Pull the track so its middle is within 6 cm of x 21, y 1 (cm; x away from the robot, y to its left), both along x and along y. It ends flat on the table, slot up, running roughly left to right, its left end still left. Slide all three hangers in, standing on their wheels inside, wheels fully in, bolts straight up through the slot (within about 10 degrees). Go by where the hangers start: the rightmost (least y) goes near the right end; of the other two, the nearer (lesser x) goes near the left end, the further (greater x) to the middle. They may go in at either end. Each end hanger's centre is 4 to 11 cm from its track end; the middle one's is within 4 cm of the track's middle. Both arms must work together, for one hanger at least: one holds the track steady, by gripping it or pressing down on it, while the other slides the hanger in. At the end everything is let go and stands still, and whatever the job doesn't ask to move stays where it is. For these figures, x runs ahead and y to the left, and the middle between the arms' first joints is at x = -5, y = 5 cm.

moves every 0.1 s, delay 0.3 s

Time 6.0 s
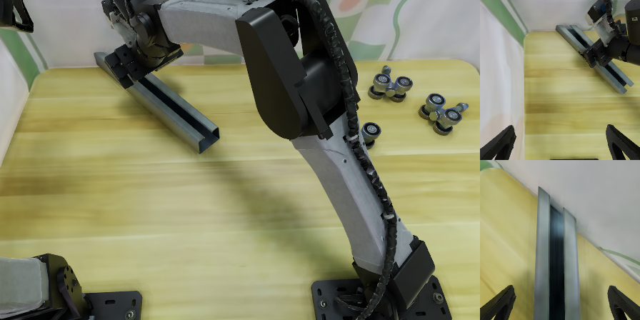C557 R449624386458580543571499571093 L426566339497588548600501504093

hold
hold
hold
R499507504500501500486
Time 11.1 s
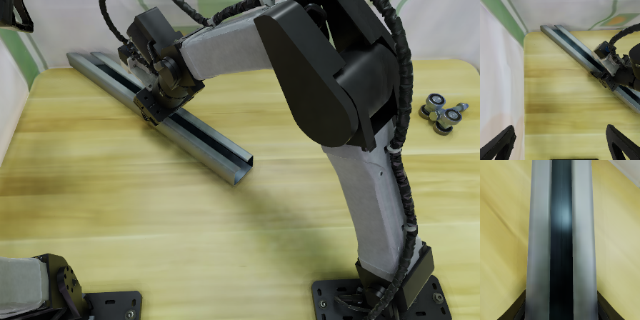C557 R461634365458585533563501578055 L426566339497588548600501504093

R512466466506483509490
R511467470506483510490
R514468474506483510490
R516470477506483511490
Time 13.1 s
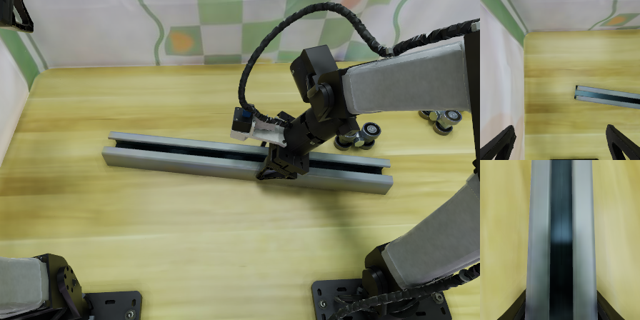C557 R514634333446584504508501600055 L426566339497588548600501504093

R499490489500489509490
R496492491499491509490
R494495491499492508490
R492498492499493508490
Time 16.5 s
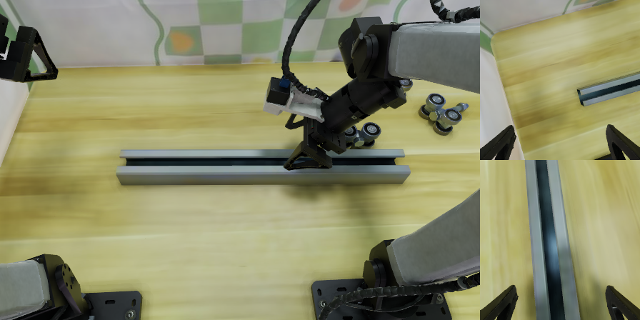C557 R525620336445583503517508598089 L431582336520587545595494470093

R529491521492527487495 L519524500510531495500
R529492522493527487500 L518525500509531494500
R529496521492527487500 L518527499508531494500
R530501521491528487500 L519527498508531493500
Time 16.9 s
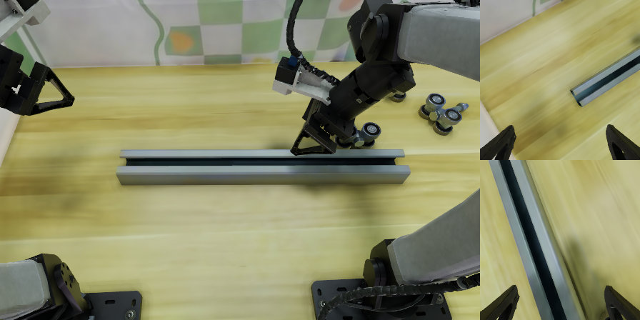C557 R530618340452588507538513592086 L435590336533584543585493448093

R532505522490528487500 L519527497508530493500
R532507522491528487500 L519526496508530492500
R533507523491528487494 L519526495508529492500
R533507523492528487494 L520526494508529492500
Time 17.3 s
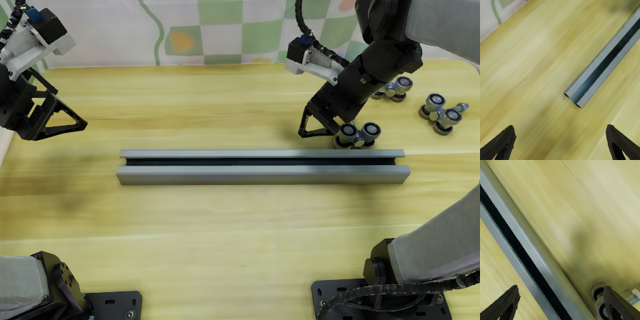C557 R536615346464593511562515577085 L439601336549580534563493423093

R533507524492527487495 L521526493508529492500
R533507523492527487500 L521525493507529491500
R533507522492527487500 L521526493507529491500
R533507521492528487500 L521527492506529491500
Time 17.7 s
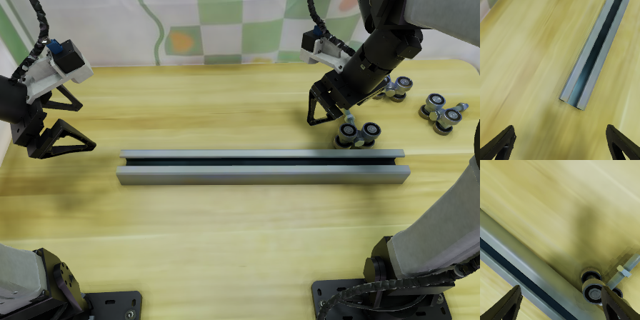C557 R543616351475596509580515558079 L442611335560577522540495409093

R532509519493526487500 L521528493505522492500
R530509517493524488500 L520527493504515493500
R527509515494520489500 L518524494503509494500
R522507512496515491500 L513514495501504494500
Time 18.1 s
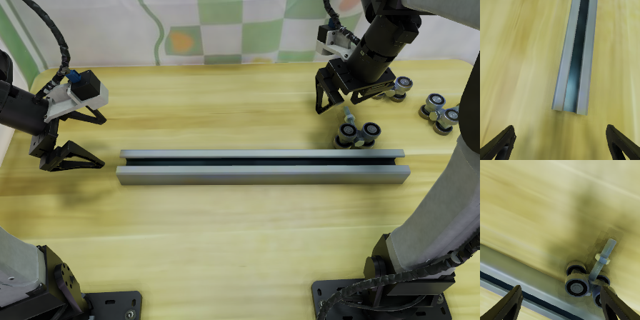C557 R549618357485599506593512536078 L446621334567574508514498401093

R521508511497512492500 L512512497500503494500
R520509510497511492500 L512511497500502494500
R520510511498510492500 L513512495499502494500
R519509511498509493500 L513510493498502494500
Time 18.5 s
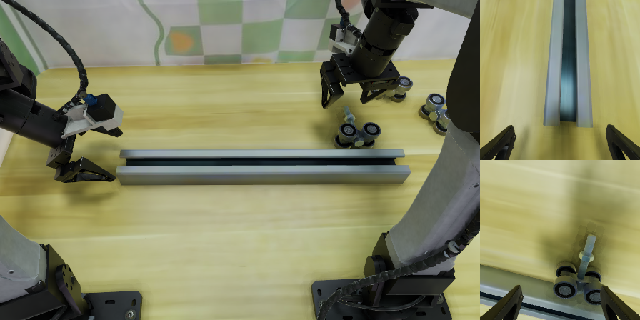C557 R552619359491600503597508523078 L448628334568573505506501400093

R518508511499508493500 L512508494498501494500
R518507512499508493500 L512507494497501494500
R518508511499507493500 L512507493497501494500
R518508511499507493500 L512507493497501494500
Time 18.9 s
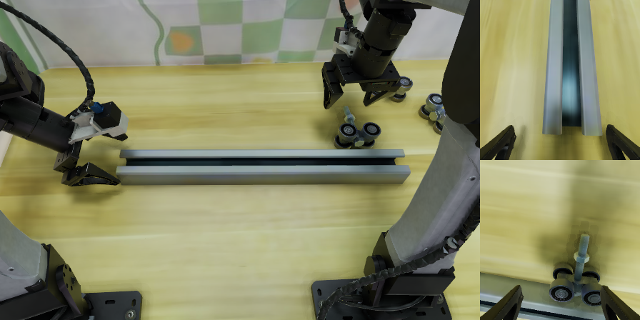C557 R554621360493600500599507515078 L449632334568573505504503400093

R517507510499506494500 L511504492497501494500
R515506509499505494500 L510502492496500494500
R514505508500504495500 L510499492496500494500
R514504507500503495500 L510499491496500493500
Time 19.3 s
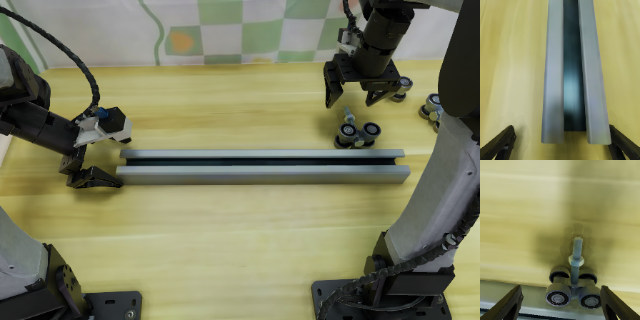C557 R555622361495600499599505510078 L450635335568573505503504400093

R513504506500502495500 L510498491496500493500
R513504506500502495500 L510498490495500493500
R511504506500502496500 L509498491496500495500
R507503505500501497500 L507497493496500496500
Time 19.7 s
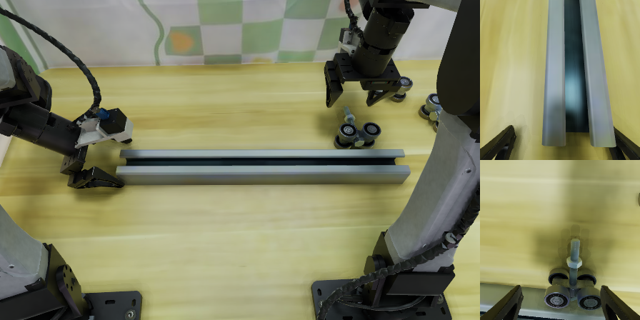C557 R556623362496600499600504508078 L450635335568573505503504400093

R504501504 L504498495497500498500
R501500502 L501498497
hold
hold
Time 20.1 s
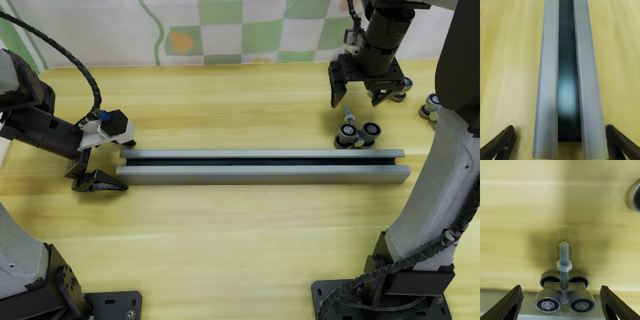C557 R559624363500600498600500507078 L453635333572570503503501400093

hold
hold
hold
hold
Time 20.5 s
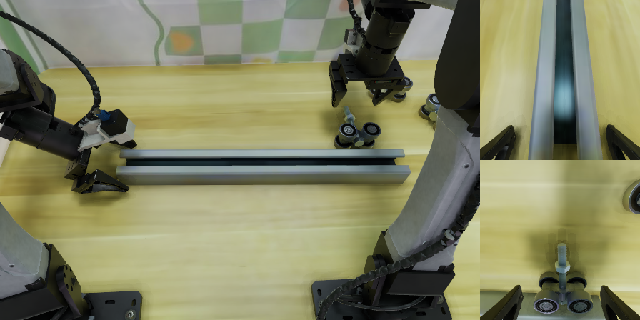C557 R559624363500600499600500507078 L453635332572569502503500400093

R501510498500500500460 L500499499501500500472
R502518497500500500460 L502498498501500500472
R503524495499500500478 L502498497501501500486
R503521495 L502498497
R502519498 L502497499501500500460
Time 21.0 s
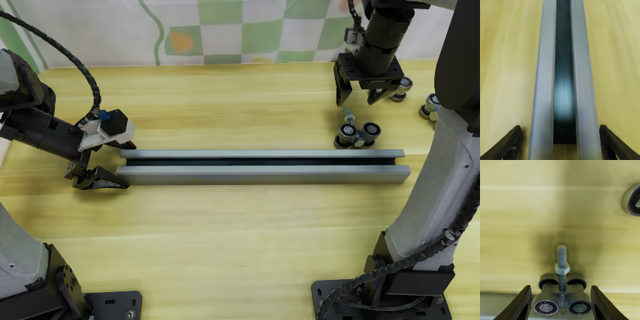C557 R559625364500600500600500507040 L453635332572569502503500400066

R501517498 L502497499501500501460
R501517497 L501497499501500501460
R501517496 L501497499501500501460
R500516497 L501497499501500501460
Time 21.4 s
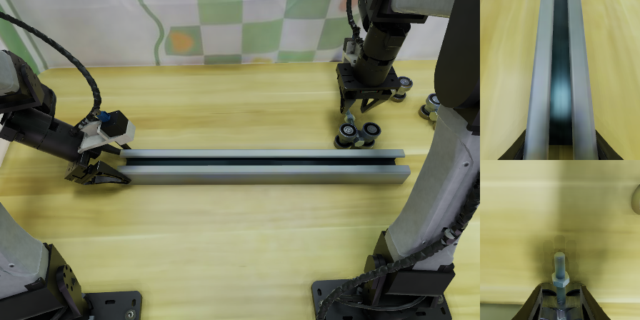C557 R560630363500600500600500506038 L453635332572569501503499400055

R500516496 L501497500
R500515496 L501497501
R500513495 L500497502
R500510495 L500498501
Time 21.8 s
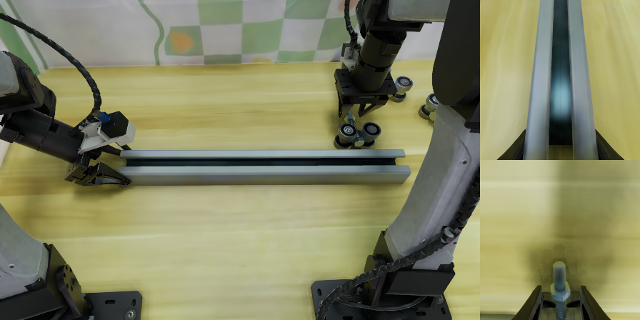C557 R560633364500600500600500506038 L453635331572569502503499400055

R500508495 L499498502
R500507494 L499498502
R500507493
R500506494
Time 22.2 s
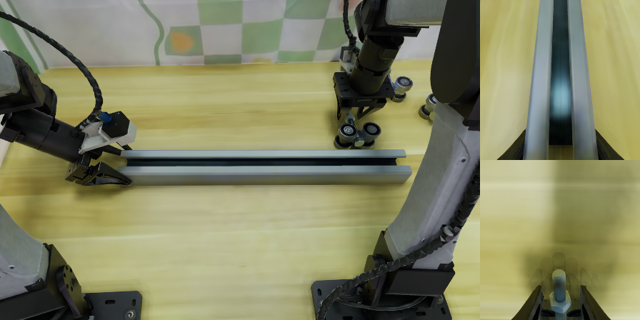C557 R560635364500600501600499506038 L454634331572570502503499400055

R500504496
R501501499
hold
hold
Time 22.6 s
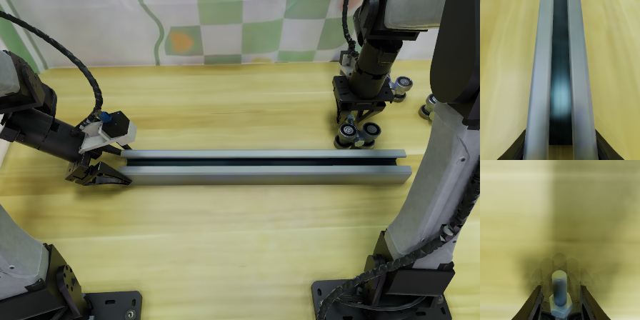C557 R560637363500600499600500506038 L454634331572570502503499400055

hold
hold
hold
R500500500500500500495
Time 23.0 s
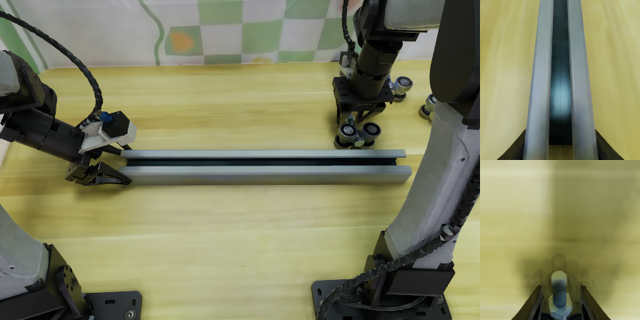C557 R560637362500600499600500506038 L454634331572570501503499400055

R500500500500500500495
R500500500500500500494
R500500500500500500494
R500500500500500500494
R500500500500500500494
R500500500500500500494
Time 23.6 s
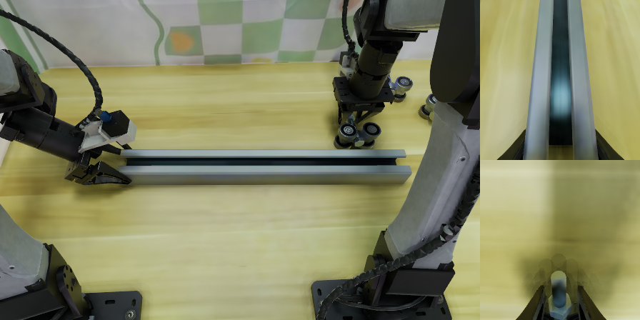C557 R560637362500600499600500506031 L454634331571570501503499400055

R500500500500500500494
R500500500500500500494
R500500500500500500494
R500499500500500500494
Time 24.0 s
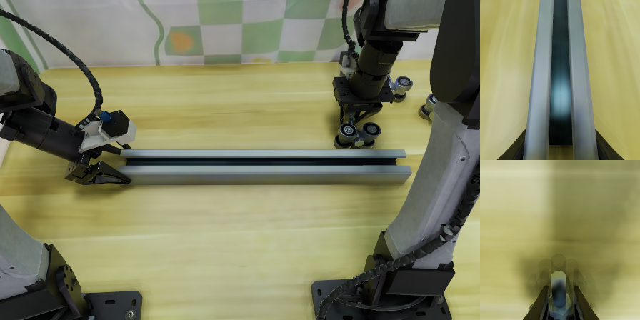C557 R560637362500600499600500506023 L454634331571570501503499400055

R500500500500500500494
R500500500500500500494
R500500500500500500495
R500500500500500500495
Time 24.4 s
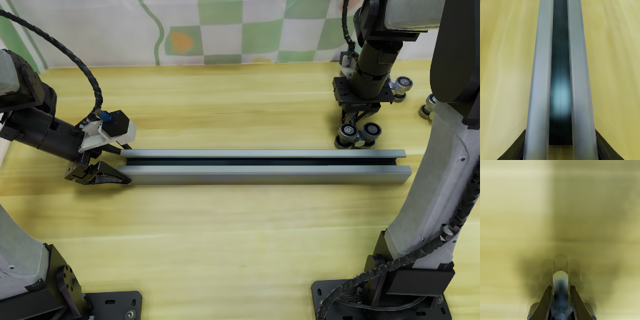C557 R560637362500600499600500506018 L454634331571570501503499400055

R500490496500500500507
R500480491
R501470488
R501459485
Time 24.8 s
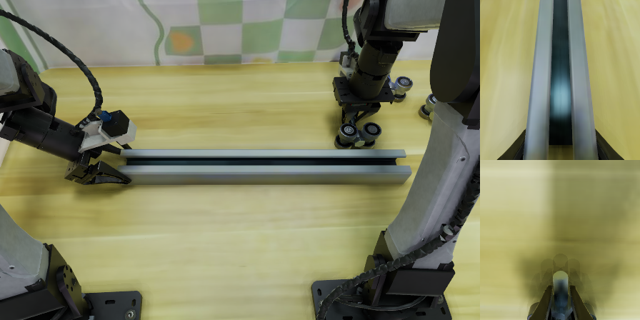C557 R560637362500600499600500506018 L454634331571570501503499400055

R501446487
R500438490503500500500
R500434493504500500500
R500434493503500500500
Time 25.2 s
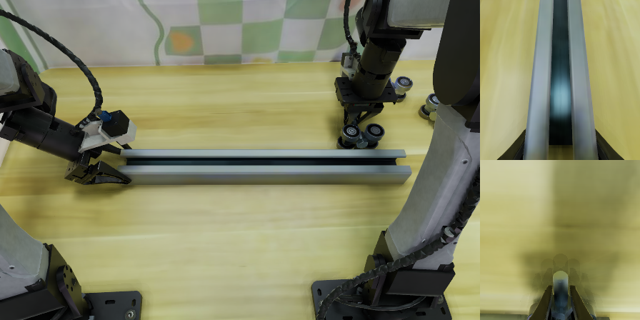C557 R560632359500600496600500506018 L454634331571570501503499400055

R500433491
R500432489
R499447489
R499463487
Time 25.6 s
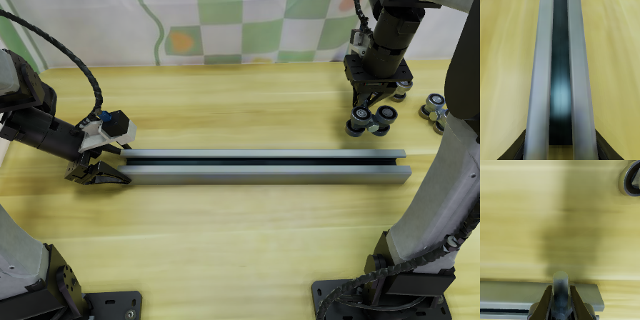C557 R560619359500600498600500506018 L454634331571570501503499400055

R499476486
R499480489
R499480493503500500500
R499480495504500500500
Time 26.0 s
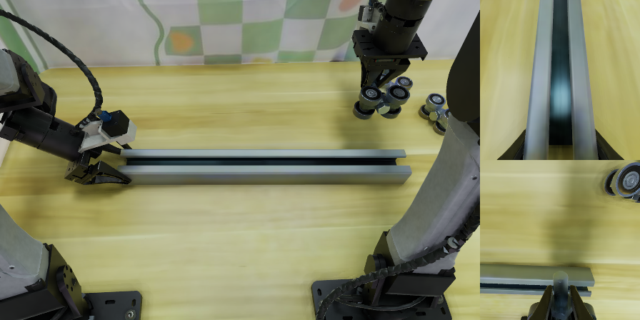C557 R561609359500600497600500506018 L454634331571570501503499400055

R499482497504500500500
R500486499503500500500
R500493501
hold
